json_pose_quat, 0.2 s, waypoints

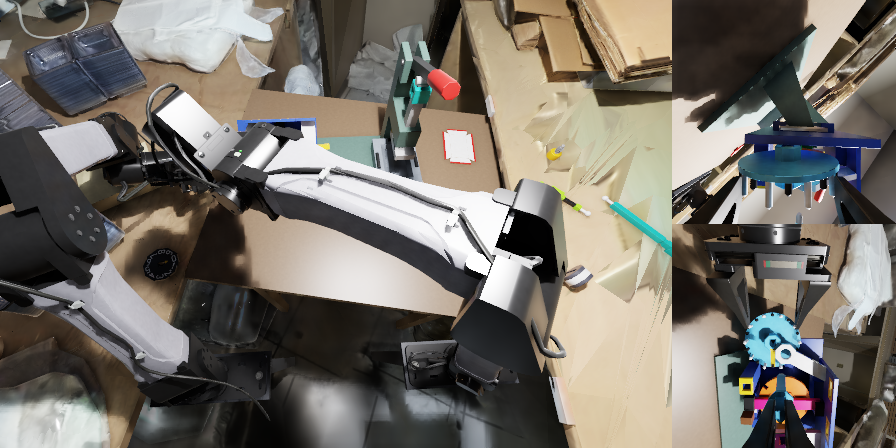R 340 160 191, 67 26 -69, 71 2 70, 8. L 409 220 101, 33 -87 -36, 74 0 68, 65. Camera 32 10 599, 41 -4 -91, -6 -100 1
{"right": {"position": [0.340, 0.160, 0.191], "rotation": [0.180, 0.606, 0.691, 0.349], "gripper": 0.008}, "left": {"position": [0.409, 0.220, 0.101], "rotation": [0.554, 0.700, 0.437, -0.113], "gripper": 0.065}}

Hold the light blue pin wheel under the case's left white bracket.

{"right": {"position": [0.340, 0.159, 0.191], "rotation": [0.180, 0.605, 0.691, 0.353], "gripper": 0.000}, "left": {"position": [0.422, 0.212, 0.111], "rotation": [0.555, 0.705, 0.431, -0.094], "gripper": 0.024}}
